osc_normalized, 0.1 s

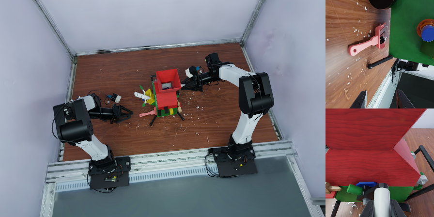R 326 -89 150, -6 95 -32, 100 7 0, 18. L 223 196 84, 4 -91 -42, 3 -42 91, 34. Camera -199 45 936, 46 -2 -89, -9 -100 -2

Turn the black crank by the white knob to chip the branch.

[0.002, 0.000, 0.002, 0.000, 0.000, 0.000, 0.72, 0.000, 0.000, 0.000, 0.000, 0.000, 0.000, 0.22]
